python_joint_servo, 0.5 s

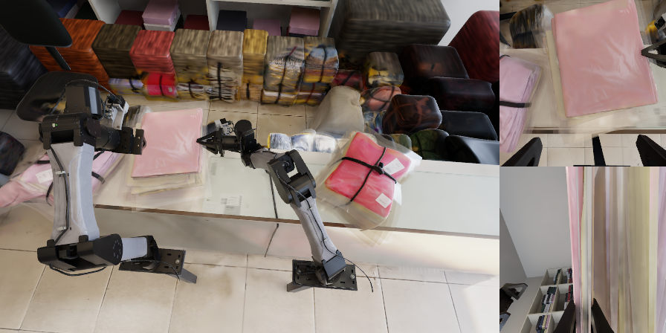R joints 36 144 97 42 -55 89, 420 181 123, 0 100 -5, -7 -5 -100, 14. L joints 13 76 98 -84 6 11, 274 338 317, 47 2 -88, 1 -100 -1, 92. Camera -111 -38 937, 48 3 -88, 8 -100 1
right.servo_j([0.624, 2.518, 1.697, 0.728, -0.958, 1.550])
right.gripper.move(0.014)
left.servo_j([0.222, 1.332, 1.717, -1.463, 0.104, 0.197])
left.gripper.move(0.092)

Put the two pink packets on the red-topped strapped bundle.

right.servo_j([0.622, 2.446, 1.664, 0.752, -0.989, 1.543])
right.gripper.move(0.008)
